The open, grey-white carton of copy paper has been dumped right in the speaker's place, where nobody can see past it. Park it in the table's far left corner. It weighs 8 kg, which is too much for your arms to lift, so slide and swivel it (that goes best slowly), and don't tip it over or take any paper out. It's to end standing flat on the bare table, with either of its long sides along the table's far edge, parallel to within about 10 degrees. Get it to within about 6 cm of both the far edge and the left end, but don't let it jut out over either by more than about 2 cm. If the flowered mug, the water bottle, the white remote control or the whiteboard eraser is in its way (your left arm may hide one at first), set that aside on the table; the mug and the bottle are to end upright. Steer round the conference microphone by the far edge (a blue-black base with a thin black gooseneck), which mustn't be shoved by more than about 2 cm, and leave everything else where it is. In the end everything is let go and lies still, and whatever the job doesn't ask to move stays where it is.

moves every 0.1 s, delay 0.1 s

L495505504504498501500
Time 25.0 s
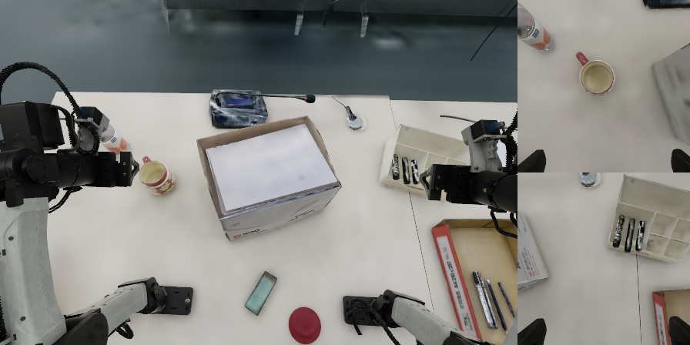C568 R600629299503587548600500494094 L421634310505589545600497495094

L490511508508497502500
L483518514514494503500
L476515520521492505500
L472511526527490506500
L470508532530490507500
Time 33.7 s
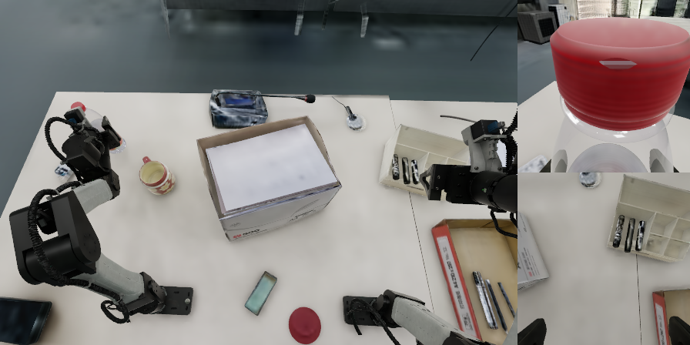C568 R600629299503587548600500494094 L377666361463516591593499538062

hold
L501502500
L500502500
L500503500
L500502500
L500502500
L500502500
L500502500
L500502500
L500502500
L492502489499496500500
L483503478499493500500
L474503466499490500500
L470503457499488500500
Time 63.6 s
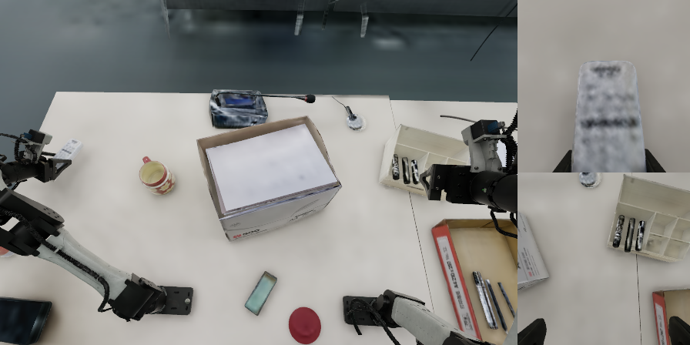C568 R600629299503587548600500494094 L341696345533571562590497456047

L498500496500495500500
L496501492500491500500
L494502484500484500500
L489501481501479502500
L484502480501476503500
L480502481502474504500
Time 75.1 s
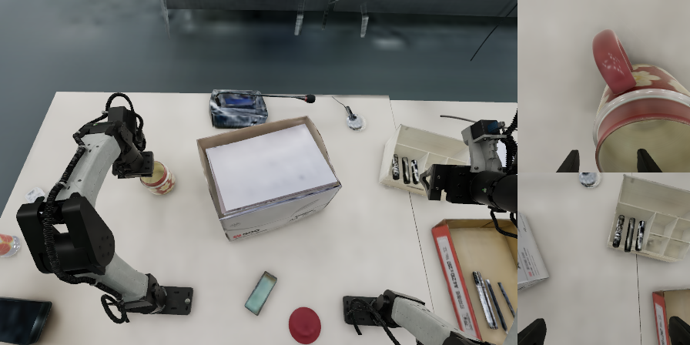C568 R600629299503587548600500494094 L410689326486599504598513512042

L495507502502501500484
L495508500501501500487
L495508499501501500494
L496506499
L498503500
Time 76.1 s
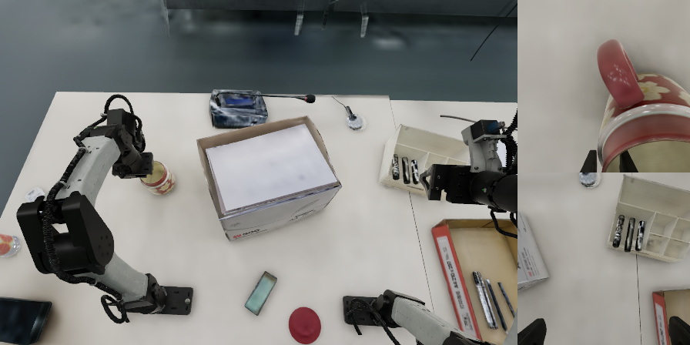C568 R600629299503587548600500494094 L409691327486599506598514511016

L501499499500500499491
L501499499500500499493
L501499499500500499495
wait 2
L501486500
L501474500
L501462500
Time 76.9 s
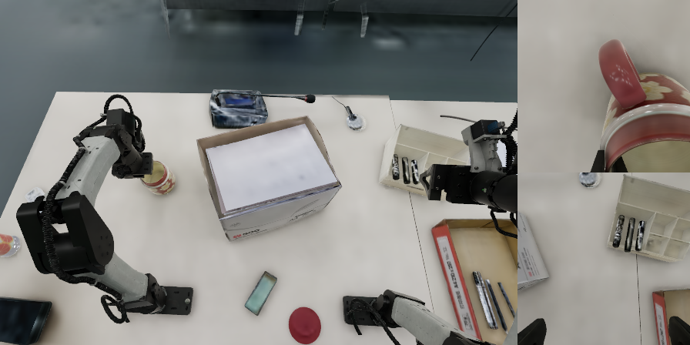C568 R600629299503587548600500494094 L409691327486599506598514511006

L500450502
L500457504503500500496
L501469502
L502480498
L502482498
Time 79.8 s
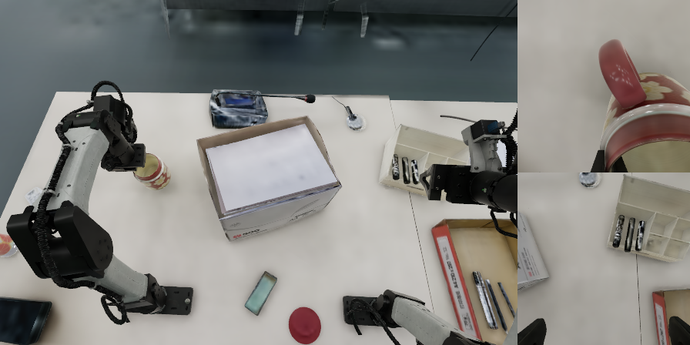C568 R600629299503587548600500494094 L408678327486599506598513512006

L474502458499483501496
L476502458499483501496
L477503459499483501496
L477505458499483500496
L477506458498483500496
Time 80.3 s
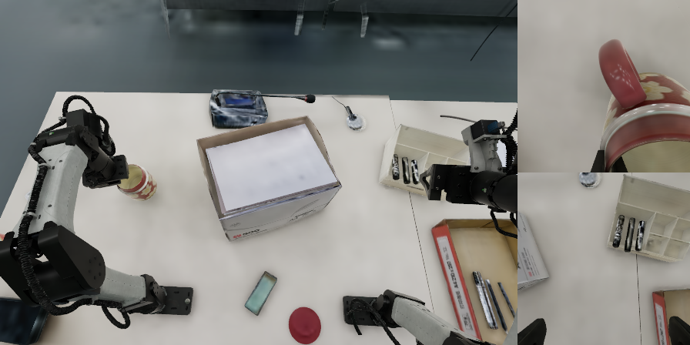C568 R600629299503587548600500494094 L399677314486599504594513531006

L476506458499483500496
L477505459499483501496
L479506459499484500496
L478506459499484500496
L478507459498483500496
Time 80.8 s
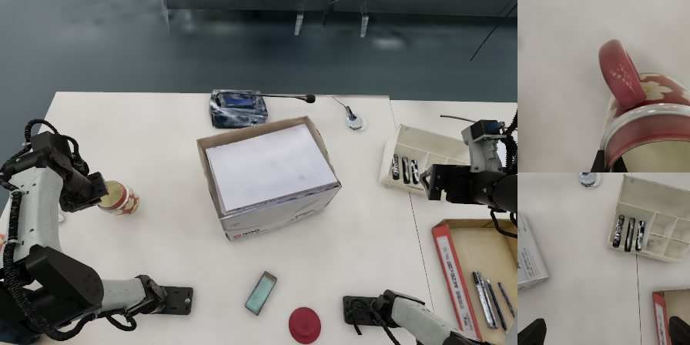C568 R600629299503587548600500494094 L388677299485599501585512551006

L479508460498484500496
L480508459498484500496
L480507458498484500496
L481507460498485500496
L481507460498486500496
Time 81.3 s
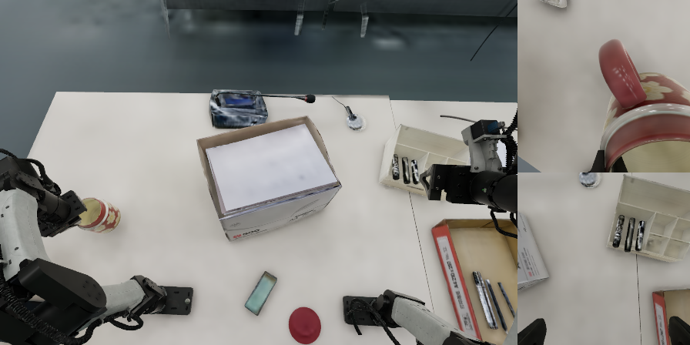C568 R600629299503587548600500494094 L377677285485599498570512570006

L481508459498486499496
L482508460498487499496
L481508460498487499496
L481508461498487499496
L481508463498488499496
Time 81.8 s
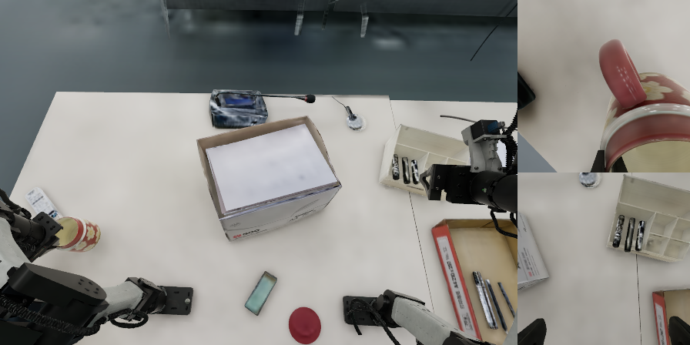C568 R600629299503587548600500494094 L367677270486599494553513584006

L481514465499488499496
L481518470499490499496
L482522475499491498496
L489529485498495497496
L495532493498499497496
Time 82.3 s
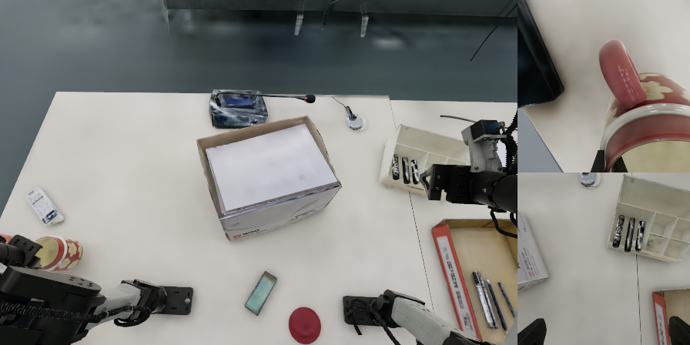C568 R600629299503587548600500494094 L359678257485599492536513592006

L500532498499501497496
L503530497498501497496
L502528497498501497496
L502525498498501497496
L502524497498501496496
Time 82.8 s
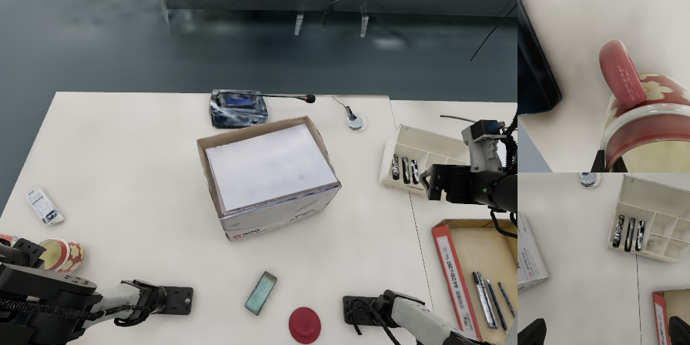C568 R600629299503587548600500494094 L358683257485599492536513593006

L503525497498501496496
L505526497498501496496
L506525496498501496496
L506522496498501496496
L505519497498501496496
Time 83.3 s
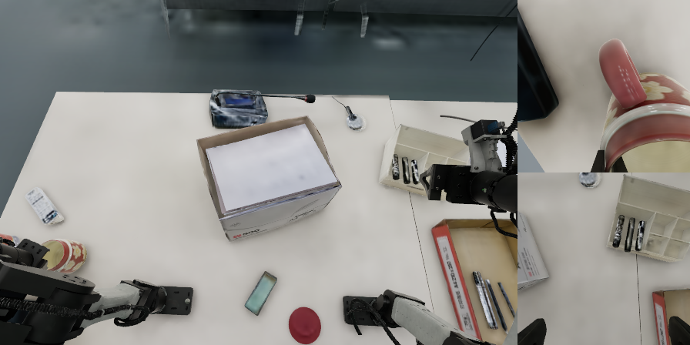C568 R600629299503587548600500494094 L358687257485598492536513592006

L505517497498500496496
L506517496498500495496
L506517496498500495524
L506515496498500496524
L504509497499500497518
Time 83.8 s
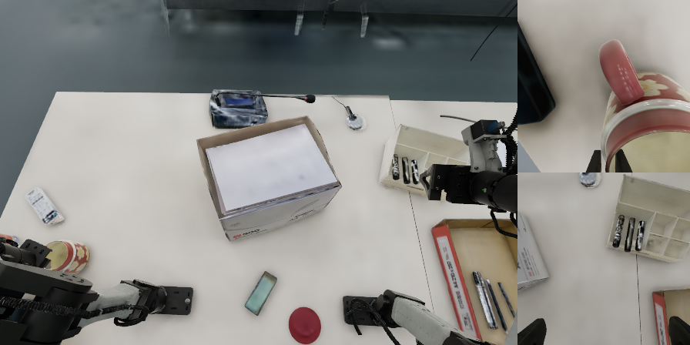C568 R600629299503587548600500494094 L358689257486599492536513592019

L505507497
L504505497
L504503498
L503501499
L502501499
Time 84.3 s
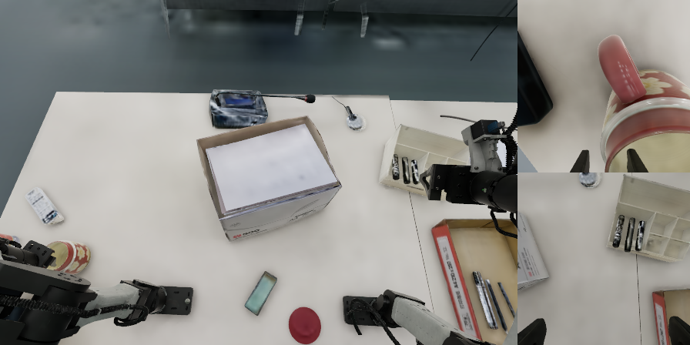C568 R600629299503587548600500494094 L358691256488599491536513592028

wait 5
L502486501
L504472503
L505460510501503500500
L503449519502505502500
L505448523503506503500
L507458533505510502500
L507467540506512502500
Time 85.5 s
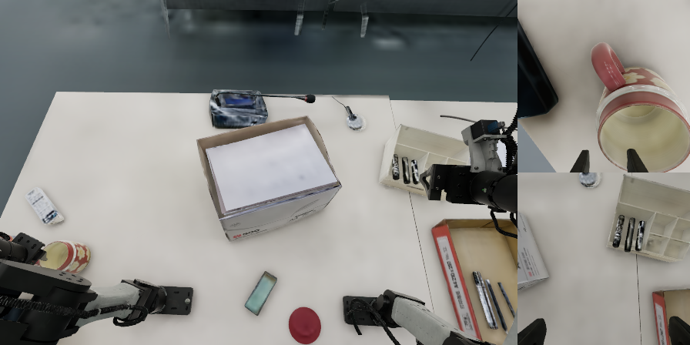C568 R600629299503587548600500494094 L358681261487599492541512590028

L505474544507514502500
L503478548508515502500
L502481549508516502500
L502484549508516501500
R497500500501497500500 L504484550508517501500
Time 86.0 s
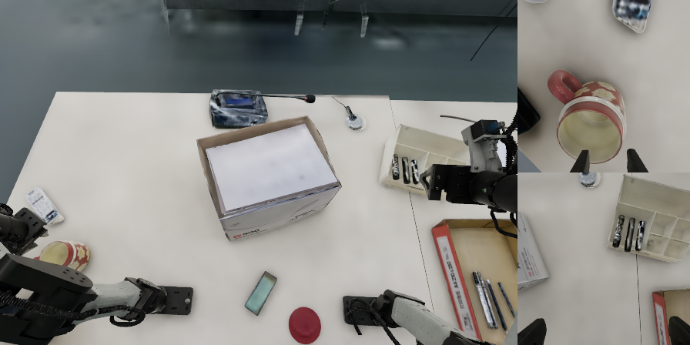C568 R600629299503587548600500494094 L359675277485599502556507582029

R494501500501494500500 L505483551508517502500
R491502501502492501500 L506483552509517502500
R487502501503488501493 L508482552509517502500
R482502501504484502493 L509482553510517502500
R480500502506482502500 L511482554510517503500
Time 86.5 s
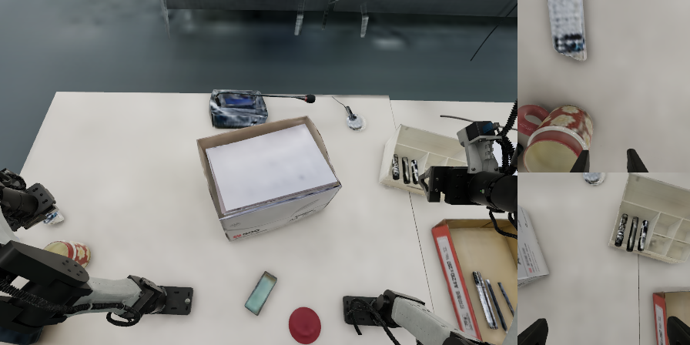C568 R598630299501588548600500499090 L362673294487598512572502569029

R483498502506485502500 L508484540508513502500
R482498503506484502495 L509484540508513502500
R480498503507483502495 L510482543509514503500
R477499503507481502500 L515481551511516503500
R481498502506484502500 L512483543510513502500
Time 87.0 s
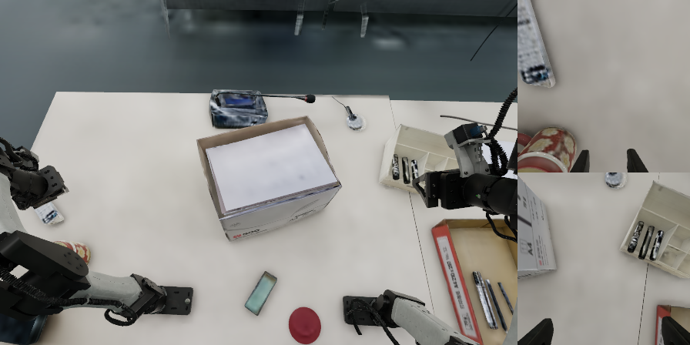C568 R594631300492586550599501515083 L367671307490598519583498556029

R480497503507484502494 L513483542510513502500
R480498503507483503494 L514482544510513502500
R477499502507481503500 L520480551511516503500
R480498502506484503500 L517481544511514502500
R480498502507484503495 L518481542511513502500
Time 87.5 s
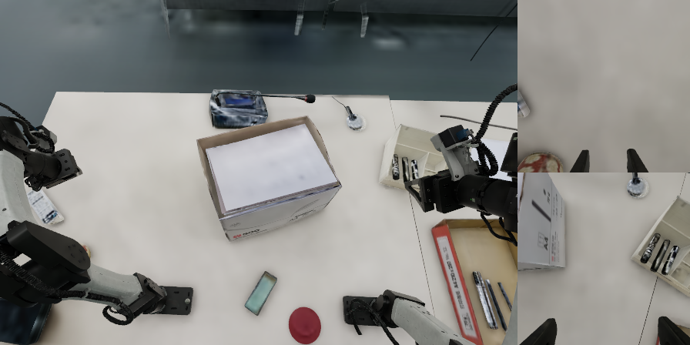C568 R589632300483584551595501530078 L374669320494596526591494541029

R479498501507483503495 L520481543511513502500
R477498501507481503500 L525480549512516502500
R479497501506484503500 L522481543511514502500
R479497501507483503495 L523481541511514501500
R478499501506482503495 L525480541511514501500
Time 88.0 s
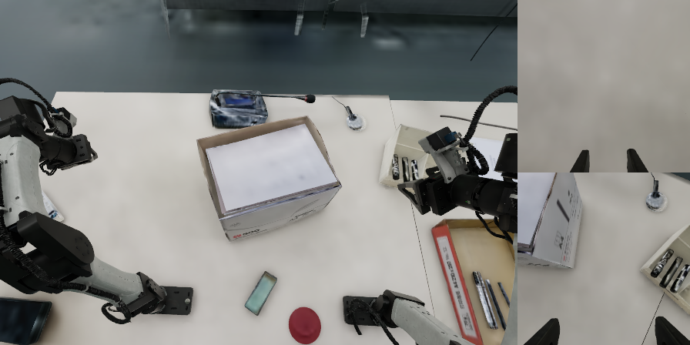C568 R585632301474582551589501545072 L383667331500595532596492526029

R477500501506481503500 L531479546512516501500
R479499500506484503500 L528480540511514500500
R480500501505483504495 L529480538512513500500
R479501501505483504495 L531480537512514500500
R477501501506481504500 L537479541513516500500
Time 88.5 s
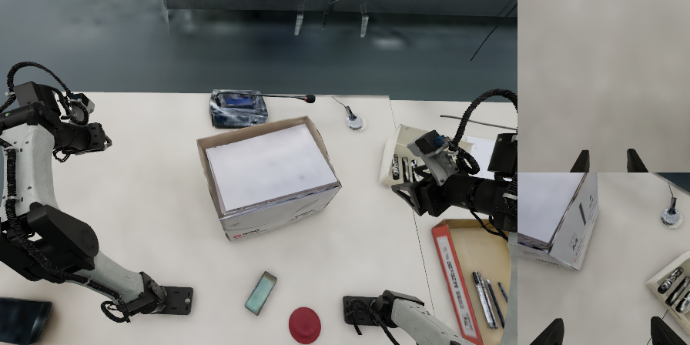C568 R580633301466580550581499558066 L393665341506593537599489511029

R479502501504484504500 L532480537512514500500
R479503501504483504495 L533480536512514499500
R479502502504482504495 L534479535512514499500
R477504502504481504500 L540477538513516499500
R480503501503484505500 L535479533512513499500
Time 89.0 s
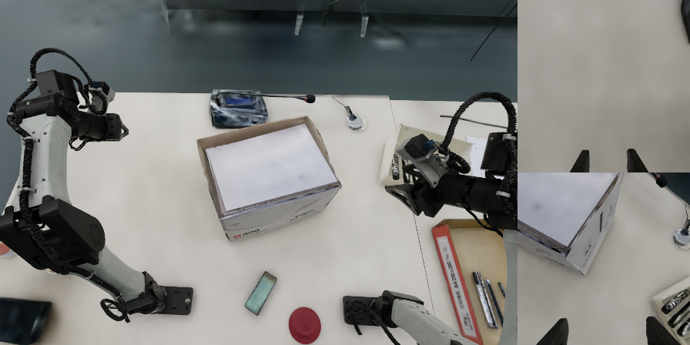C568 R575633302457577547570496571060 L405663350513590541599488494029

R480503500503484505495 L537479531512513499500
R479503500503483505495 L539479530512514498500
R476504500503481505500 L545477533512516498500
R480504499502484505500 L539478529512514498500
R480503499503484505495 L540479527511514498500
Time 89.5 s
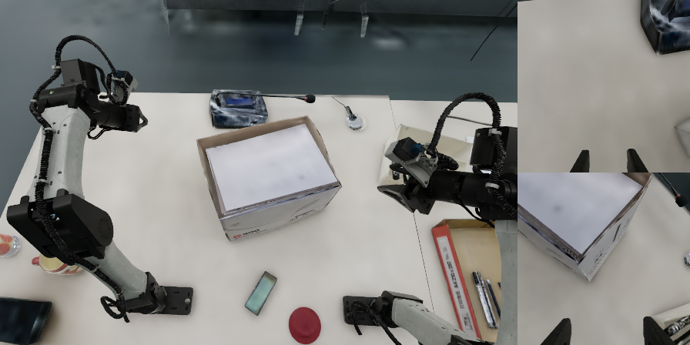C568 R570634303449575542557494582055 L418661358522587544597487478029

R479502498503483505495 L542479524511514497500
R476503497503481505500 L548478526512515497500
R480503497502484505500 L542480522511513497500
R480501497502484505495 L544479521511514497500
R479501496502483506495 L545478521512514497500
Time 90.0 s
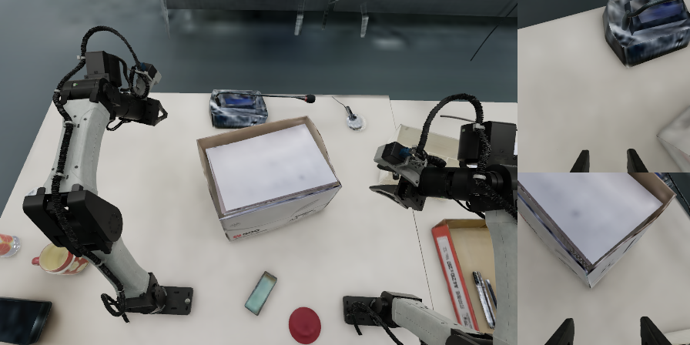C568 R565635303443574536543490590050 L432659362530585544592486464029

R477501496502481506500 L551477522513516496500
R480499495501484506500 L544479519511514496500
R480497494501484506495 L545478518512514496500
R479495493502484506495 L546477516512514496500
R477495493502482506500 L553477515512516495500
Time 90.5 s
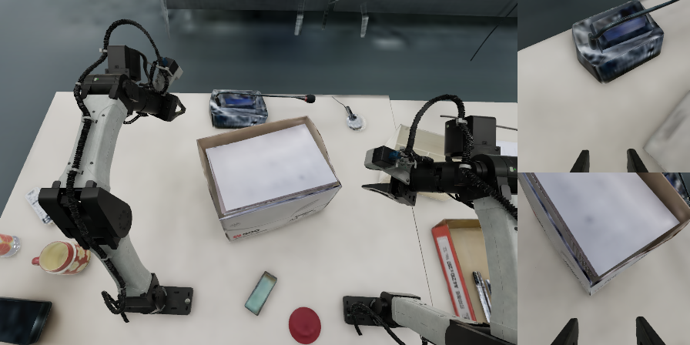C568 R560637305437572529528487595043 L446658366538582543586486450029

R480495492501485506500 L547477514511514495500
R481495492500485506495 L547478512511514495500
R480495491500484506495 L548478510511514495500
R478496491500482506500 L554477510512515494500
R481496491499485506500 L547477509511513495500
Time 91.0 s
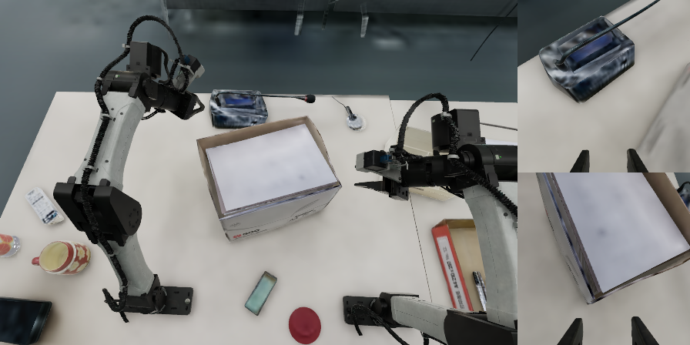C568 R555638305433571521512482598038 L461656367547578541577487437029

R482496490499485506495 L548478507511514494500
R481496490499485506495 L549477506512514494500
R479496490499483506500 L554477504512516493500
R482496489498486506500 L548477504511514494500
R484495489498488506500 L549477502511514494500
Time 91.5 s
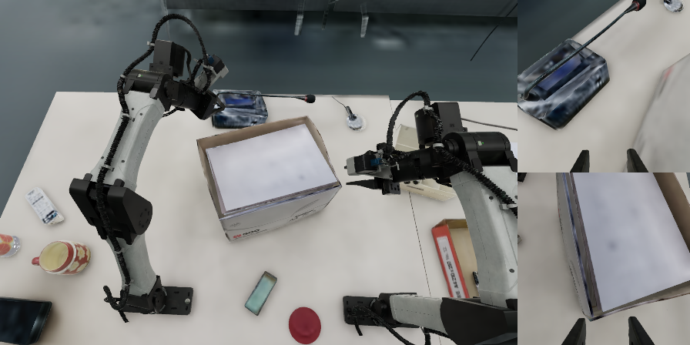C568 R550639306430570512495479598033 L476654366555575537566488426029

R486495489497490506500 L549476500511514493500
R485494490497489506500 L555476498511515493500
R487495490496491506500 L548477499510513493500
R490495490495494506500 L548477497510514493500
R492495489495496506500 L548478494510514492500
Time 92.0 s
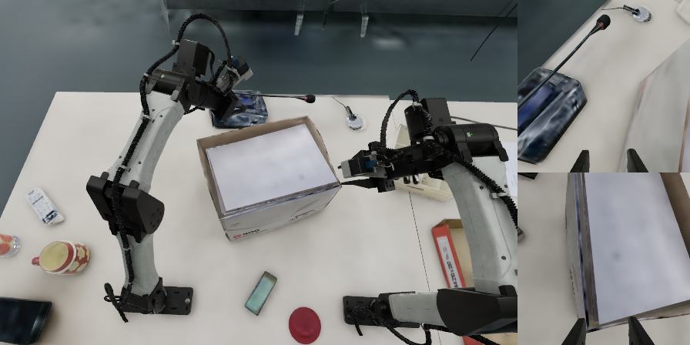C568 R548639306429570507485476596033 L491652364562571532555489417029

R492494489494497506500 L553477492511516492500
R492494489494497505500 L547478493510514493500
R492494489494497505500 L548478492510514492500
R494495491495498505500 L545478492509513492500
R496497494496499503500 L543478492509512492500
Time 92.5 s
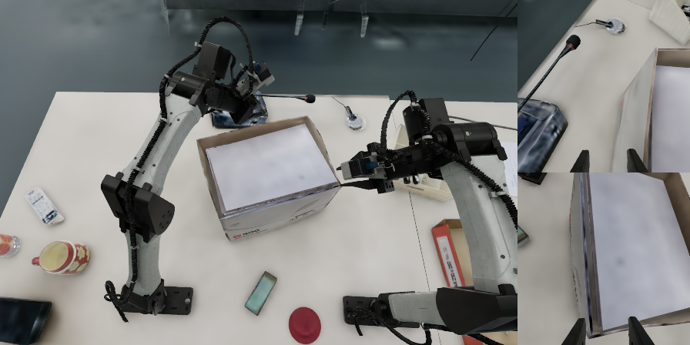C568 R546638304427568504484477596033 L505651359569568526543491410029

R498499496497499502500 L541478493509512492500
L536479494508511493500
L531479496508509493500
L527481495507508494500
L524483493506508494500
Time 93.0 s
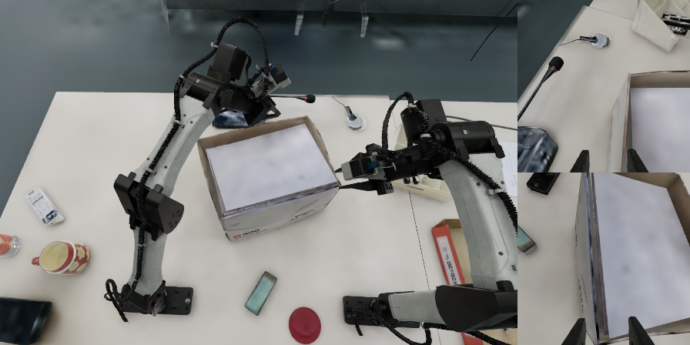C568 R545638303425566500483480597033 L514649357573564522534494406029

L524482494506508494500
L524483495506507494500
L524483495506507494500
L523484493505507495500
L521483495505506495500
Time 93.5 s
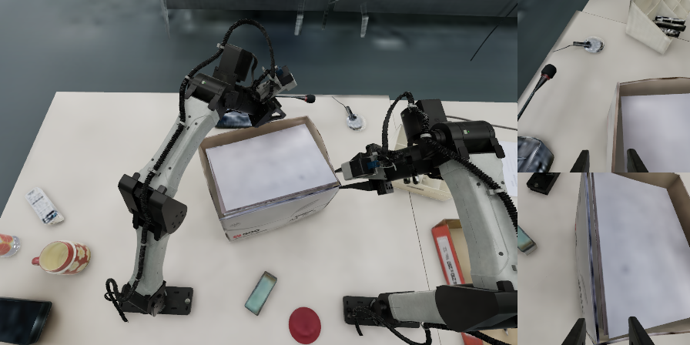C568 R545638303425566501483480597033 L518648356575563520530495405029

L518484496505505495500
L514486494503505495500
L513487495503505495500
L513487495503505496500
L513487495503504496500
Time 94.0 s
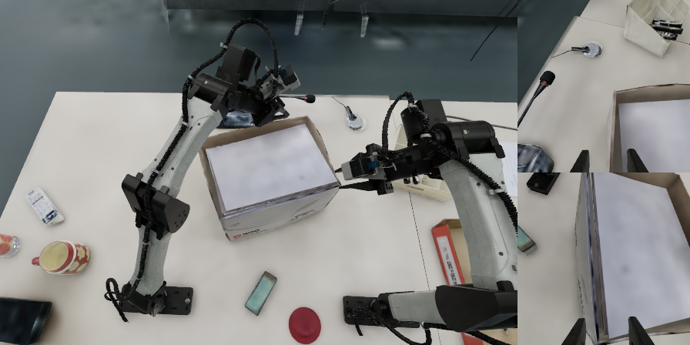C568 R545638303425566501483480597033 L520647356576562520528496404029

L511489495503503496500
L508493495501503497500
L504494498
L500494501
L499495502
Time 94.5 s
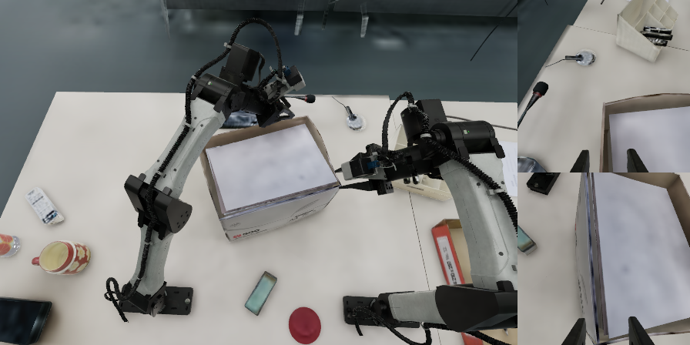C568 R545638303425566501483480597033 L523646354579559517524496403029

L499495503
L499496503
L499496502
L499497502
L498497502
L498497501
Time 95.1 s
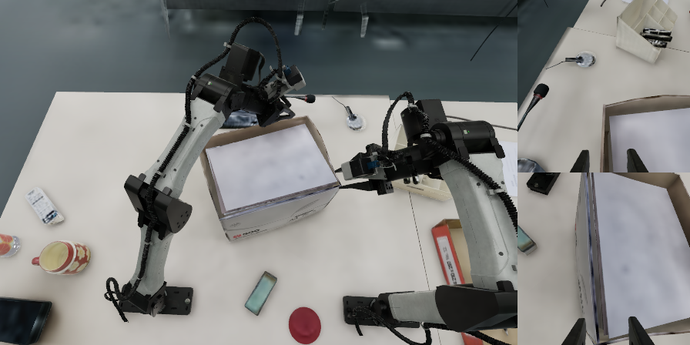C568 R545638303425566501483480597033 L524645354579559517524496403029

L499498501
hold
hold
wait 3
R510502506502504501492
R520504511503508503492
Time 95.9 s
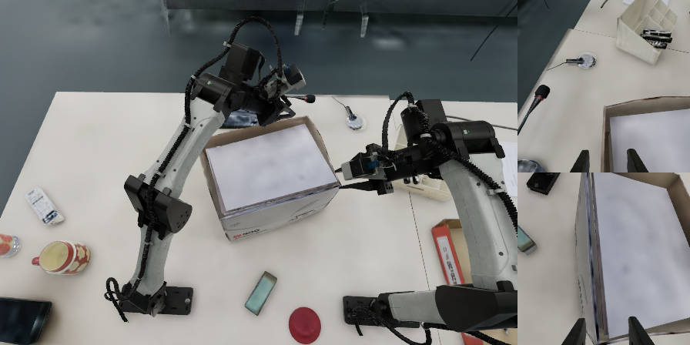C568 R545638303425566501483480597031 L524644354579558518524497403029

R530509516503512505487 L502506501
R536514518503514507491 L505512501
R531511515504512508495 L506517502
R520517511502508510493 L507523501
R510525506500505511493 L509521500
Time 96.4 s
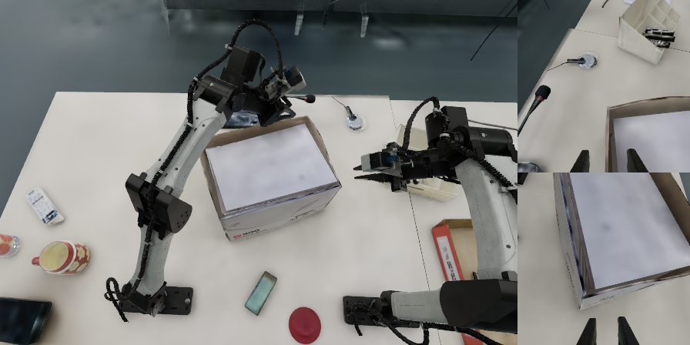C568 R559644309424564513500480598016 L524647355579558518524497403029

R505531503497503512500 L510518499
R501536503495502512500 L510517499
R499539504493501512500 L510516498
R497544503491501512500 L508514499
R494545501490500512489 L507515499
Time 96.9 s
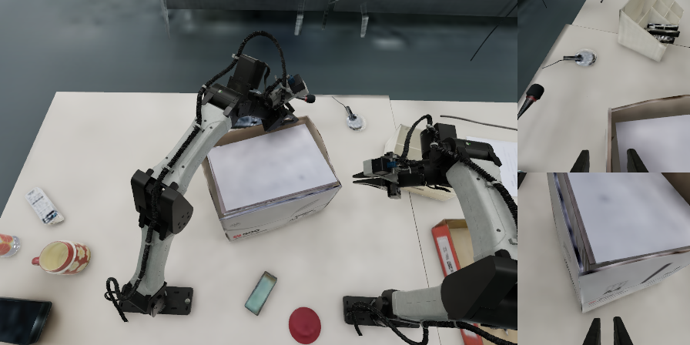C568 R561657310419558511504487599011 L527654356580558517523497403029

R493540500491499512489 L506514499
R492534500492499511500 L505514499
R493523499494499509500 L504513498499498502500
R488515497496497507500 L503510498499498502500
R485510496496495506500 L502509497499498503500
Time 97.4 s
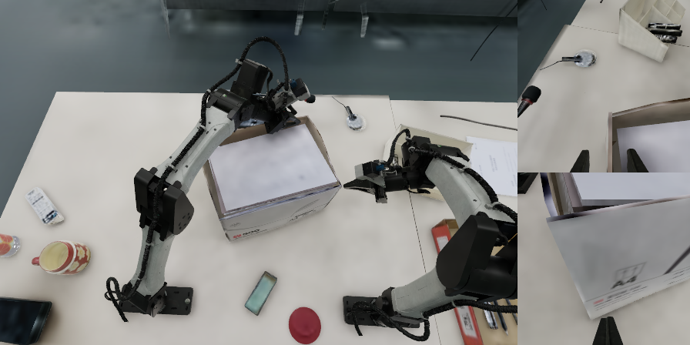C568 R560671311415552504503498600000 L529657356581557517523498403029

R482510494496494506500 L501510497499498503500
R486507495496496505500 L500510497498498503500
R488502496497498505500 L500510497498498503500
R488499497497499505500 L500507497499498503500
R487500497497498505500 L500503498
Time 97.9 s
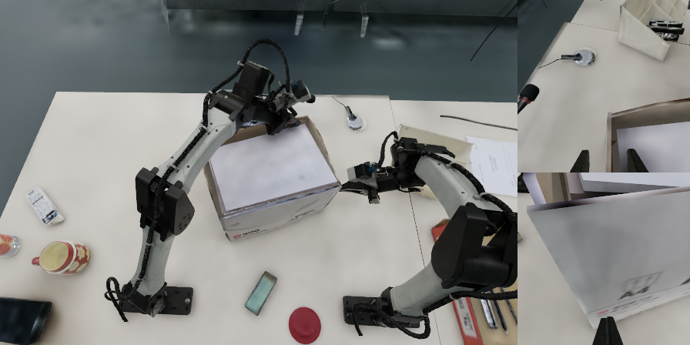C568 R556675310414551498497500600000 L530659356580558518523497403029

R486501498497498504500
R490501499497499504500 L499499499
R490500500497500504500 L498499498
R490499500497501504500 L498498498
R490499499497501504500 L499499498499500500490
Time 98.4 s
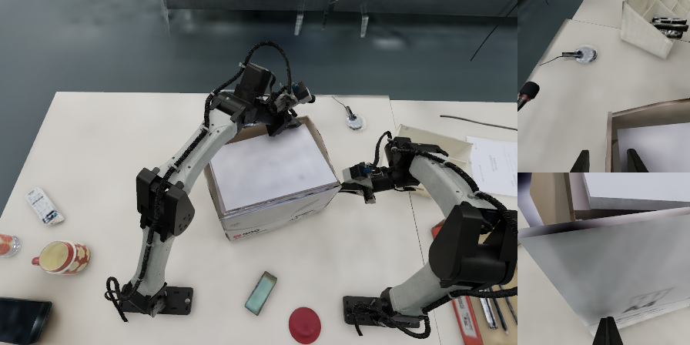C568 R553675310414551495494499600000 L530660356579559519524498403029

R490499498496501504500 L499499499499500500490
R491498497496501504500 L499499499499500500494
R491498496496501505500
R491498496496501505500
R491498496496501505500
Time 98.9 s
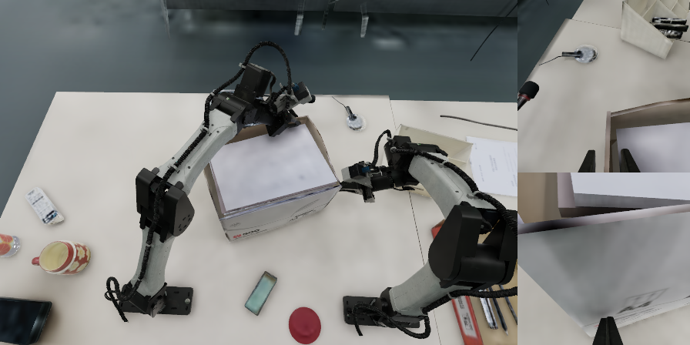C568 R553675311414551496495499600000 L530660356579559519525498403020

R491498495496500504500 L499499499499500500481
R492498495496500504500 L499499499499500500481
R492498494497500504500 L499500500500500500495
R492498494497500504500
R492498494497499504500 L499501499
